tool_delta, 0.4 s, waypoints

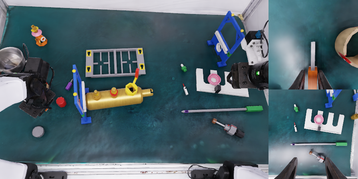R 334 499 291, 0 91 41, 100 0 1, 52. L -312 709 272, -23 96 13, 50 1 86, 21. Camera 724, 4 90 44, 100 -5 0

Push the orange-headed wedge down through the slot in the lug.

R500500500500500499501 L500500500500499499489
